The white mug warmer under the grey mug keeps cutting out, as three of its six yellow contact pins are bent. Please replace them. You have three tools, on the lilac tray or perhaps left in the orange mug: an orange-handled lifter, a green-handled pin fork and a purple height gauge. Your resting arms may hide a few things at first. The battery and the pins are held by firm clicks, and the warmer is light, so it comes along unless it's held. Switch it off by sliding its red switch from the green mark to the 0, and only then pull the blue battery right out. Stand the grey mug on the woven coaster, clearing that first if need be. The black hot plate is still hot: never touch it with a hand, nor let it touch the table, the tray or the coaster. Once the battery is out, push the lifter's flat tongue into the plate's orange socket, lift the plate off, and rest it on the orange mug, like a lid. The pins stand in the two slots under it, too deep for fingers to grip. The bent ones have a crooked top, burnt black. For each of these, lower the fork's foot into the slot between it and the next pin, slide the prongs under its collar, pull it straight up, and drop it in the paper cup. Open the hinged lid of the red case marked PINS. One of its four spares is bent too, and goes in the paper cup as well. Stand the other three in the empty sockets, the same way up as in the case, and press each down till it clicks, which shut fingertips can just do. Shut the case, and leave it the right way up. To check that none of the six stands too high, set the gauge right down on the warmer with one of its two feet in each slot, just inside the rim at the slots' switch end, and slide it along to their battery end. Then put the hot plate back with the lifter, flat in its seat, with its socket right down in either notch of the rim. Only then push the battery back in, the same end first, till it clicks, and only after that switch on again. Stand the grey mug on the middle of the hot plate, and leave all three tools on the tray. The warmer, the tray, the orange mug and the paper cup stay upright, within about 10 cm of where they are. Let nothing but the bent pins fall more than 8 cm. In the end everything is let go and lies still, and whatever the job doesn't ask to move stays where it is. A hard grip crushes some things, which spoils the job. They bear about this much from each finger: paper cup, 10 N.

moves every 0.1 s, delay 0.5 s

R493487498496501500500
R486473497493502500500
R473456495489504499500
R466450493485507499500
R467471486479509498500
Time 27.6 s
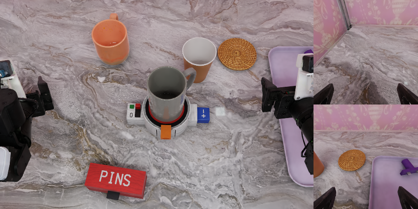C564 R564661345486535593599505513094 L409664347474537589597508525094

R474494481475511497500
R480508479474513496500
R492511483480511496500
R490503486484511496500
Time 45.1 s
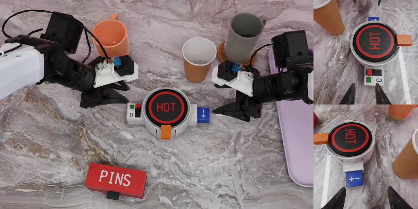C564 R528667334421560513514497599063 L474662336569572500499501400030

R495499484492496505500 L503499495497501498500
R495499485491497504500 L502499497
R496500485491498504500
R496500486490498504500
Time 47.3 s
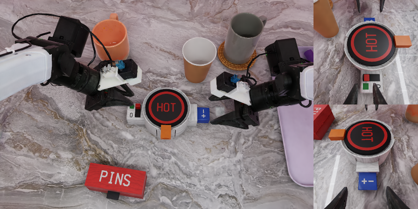C564 R526671329417556500502502600059 L476666335572570495495497400022

R495511499 L501509497
R494511498 L499508497
R493511498 L498506496
R495511499 L498507495
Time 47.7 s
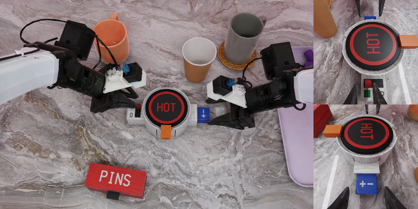C564 R525675330417556501501501600053 L479669336572569495495498400022

R498509499 L498507495
R501508499 L498507495
R501507498 L498505496
R501507497 L499503498
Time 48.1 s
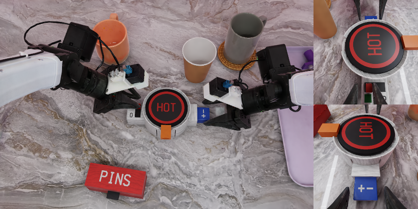C564 R523676330417555501501500600053 L480670336572569495495498400022

R502507497 L499502499
R502506498
R501504500
R501503501
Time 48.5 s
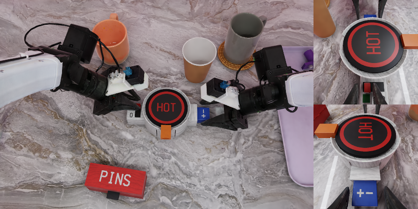C564 R521677330416555501501500600053 L479671335572569495496497400022

R501502500
hold
hold
hold
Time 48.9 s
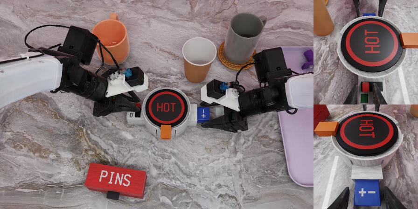C564 R522678330417555501502501600053 L479672335572569495496497400022

hold
R500500500501499501460 L500500500500500500478
R500500500500499501460 L500500500500500500478
R500500500500499501466 L500500500501500500492
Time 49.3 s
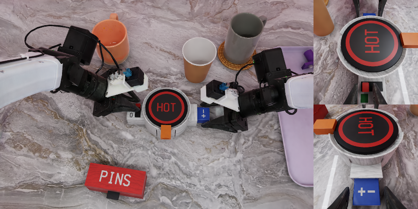C564 R522679330417556502503501600053 L479672335572569495496497400022

R500500500500500501467 L500500501501500500492
R499500500500499501467 L500500500500500500492
R499500499500499501467
L500500496
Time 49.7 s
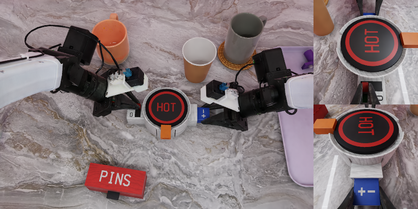C564 R522679330417556502503501600034 L479672335572569495496497400009

L500500492
L500500492
L500500490
L500500490
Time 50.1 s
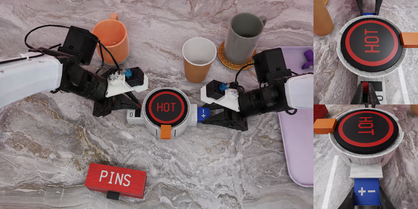C564 R522679330417556502503501600034 L479672335572569495496497400009

L500500489
L500500489
L500500488
L500500488
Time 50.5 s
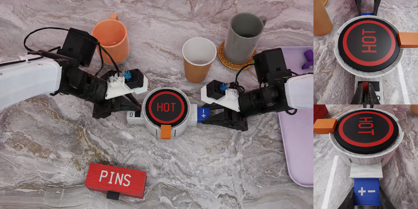C564 R522679330417556502503501600034 L479672333572569495496497400009

L500500491
L500500494
L500500495
L500500495
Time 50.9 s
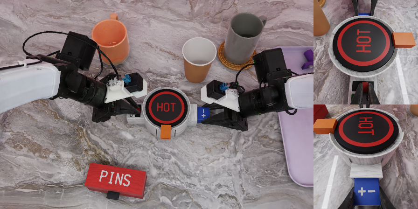C564 R522679330417556501503501600034 L479672331572569495496497400009

L500500495
L500500495
L500500495
L500500495
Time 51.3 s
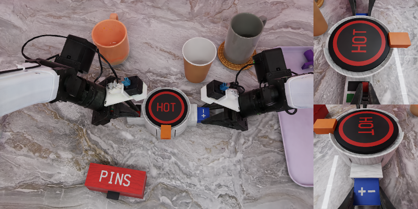C564 R522679330417556501502501600034 L479672330573569496496497400009

L500500498500501501526
L501499500500501502526
L498498503500501502533
L496496506499500501515
L494494509500500500522
L494492511501501500514
L494493510501501500507
L496494508
L497500505
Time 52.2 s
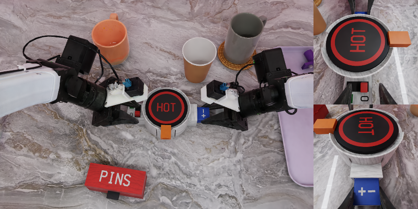C564 R522679330417556501502501600034 L479673329572570495496497400044

L498506504
L498504505
L498505505
L498505505
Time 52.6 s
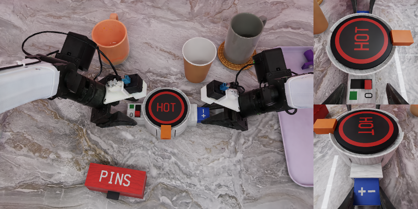C564 R522679330417556501502501600034 L478672331571570495496496400061

L498507504
L497506503
L497506503
L497506503
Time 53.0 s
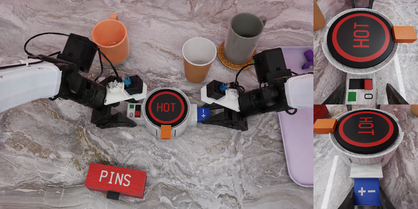C564 R522679330417556501502501600034 L478674331571570493495495400061

L497508503
L497508502
L497504503
L497501503
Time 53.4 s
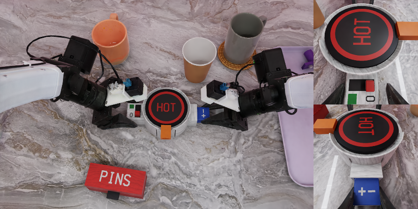C564 R522679330417556501502501600034 L478676331571570494495496400061

L497499503
L497499503
L497499502
L498499502
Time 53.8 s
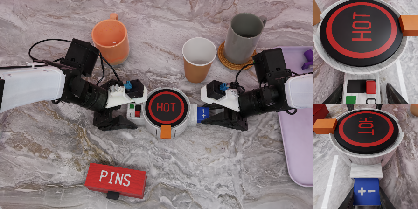C564 R522679330417556501502501600034 L478679331571570494495496400061

hold
hold
hold
hold
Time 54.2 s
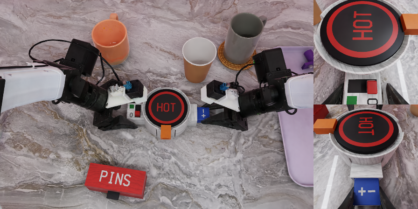C564 R522679330417556501502501600034 L478679331571570494495497400061

hold
R500500500500500500506 L501498500500500499460
L501498500500500499460
L501499500499500499460
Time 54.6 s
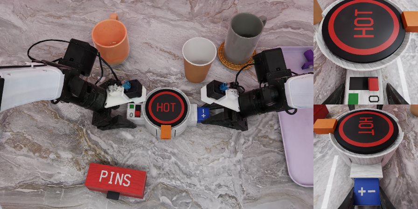C564 R522679330417556501502501600034 L477679332571570495495497400061

L501499499499500499460
L501499499500500499460
L499503498498499501490
L497506496497499503490
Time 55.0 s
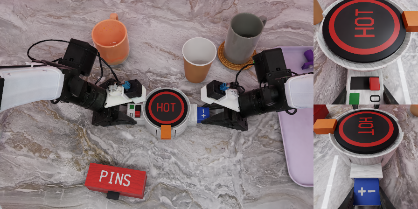C564 R522679330417556501502501600034 L477679332571570495495497400043

L495510495497499504490
L493514493496498506490
R507502501500502498500 L493513494496498505490
R513505502499503496500 L493513494496498505490
R519508503499504495500 L493513494496498505490
R523510503498504493500 L493513494496499505490
R530511503498504493490 L493513493496499505490
R535512503498505492490 L493513494496498505490
R533512504498505492490 L492513496497498506490
R535510504499505493490 L489513497497497506490
R536508505499505494490 L487513497497497506490
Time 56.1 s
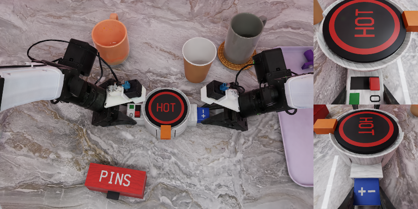C564 R522679330417555501502501600034 L477679332571570495495497400044

R537506505499504495490 L485513498497497507490
R534506506499505494490 L482513498497497507490
R534505506500504495490 L480513499498496508490
R534504507500504495490 L478513500498496508490
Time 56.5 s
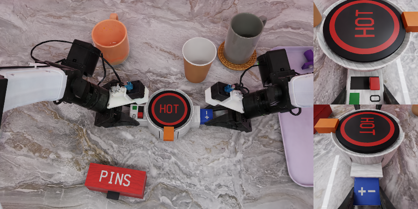C564 R524679329416555500500501600034 L479679331572569493494497400044

R536503507501504495490 L477513501499496509490
R536502508502503495490 L475513501499497509490
R535502508503504495490 L474513502500497509490
R533503509504504494490 L472513503500497509490
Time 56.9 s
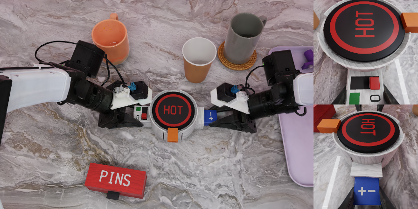C564 R526679328415553498499502600034 L482679330573568492493496400044

R532503510504504494490 L470513504501497510490
R531504511505504493490 L470513504501497510490
R531504511505504493490 L469513505501497510490
R531505511505504493490 L469513505502497510490
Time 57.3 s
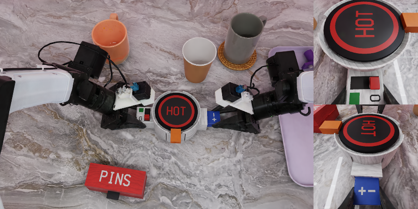C564 R528678327414551496497504600034 L483679329574567490493494400044

R531505512505504493490 L469513505502497510490
R530505512505504493490 L469513505502497510490
R530505511506504492490 L469513505502497510490
R530505511506505492490 L469513505502497510490
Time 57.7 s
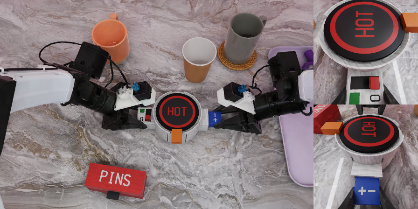C564 R529678326413550495497505600034 L484679329574566490493493401044

R531505511506505492490 L469514505502497510490
R523505511506504492490 L469514505502497510490
R515505512506504492490 L469514505502497510490
R507504512506505492490 L469513505502497510490
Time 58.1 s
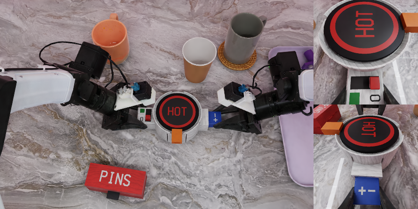C564 R529678326413549495497506600034 L484679329574566490493493401044

R500504512505505492490 L469513505502497510490
R503504512505505492490 L471513504501497510490
R501503511504504492490 L475513503501496510490
R500502510504504492490 L478513502500496510490
R497502510503504492490 L480513501500496510490
R499502510503504492490 L481513501499496510490
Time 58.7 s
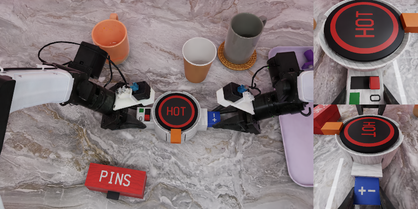C564 R528678327413549495497505600034 L483679329574566490493493400044

R499501510503504493490 L482513500499496510490
R497501509503504493490 L484512499498496510490
R496501508503503493490 L485512499498496510490
R494501508503503494490 L485512499498496509490
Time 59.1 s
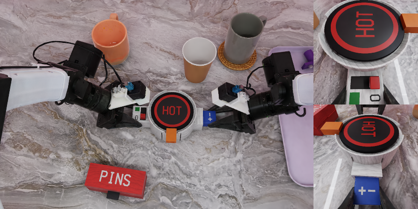C564 R525678327413549497498503600034 L481679330574567491492495400044

R493501507503502494490 L487512498498496509490
R494501507504502494490 L488512498498497509490
R496502506504502495490 L490512497498497509490
R497502506503502495490 L491512497498497509490
